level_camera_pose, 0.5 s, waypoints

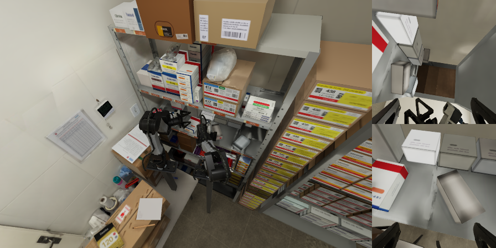R 58 969 669, 22 62 75, 96 -2 -27, 92. L -72 915 773, 94 11 33, 6 -99 15, 92. Camera 1078, -8 78 61, 99 11 0
R514742417522562575596498473092 L482729443594511533506401515092

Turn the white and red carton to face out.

R533749410492577563599500512093 L483728444593510536505401516093
